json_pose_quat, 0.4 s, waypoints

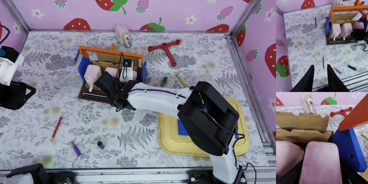R 379 9 71, 76 -16 -63, -16 -99 5, 70. L 248 314 243, 56 -15 -82, -27 -96 -1, 30. Camera 0 -3 696, 47 -3 -88, -2 -100 3
{"right": {"position": [0.379, 0.009, 0.071], "rotation": [0.056, 0.901, -0.064, 0.426], "gripper": 0.070}, "left": {"position": [0.248, 0.314, 0.243], "rotation": [0.038, 0.945, -0.128, 0.299], "gripper": 0.030}}

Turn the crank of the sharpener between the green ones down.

{"right": {"position": [0.362, 0.013, 0.098], "rotation": [0.045, 0.896, -0.079, 0.434]}, "left": {"position": [0.248, 0.314, 0.244], "rotation": [0.038, 0.945, -0.129, 0.299]}}
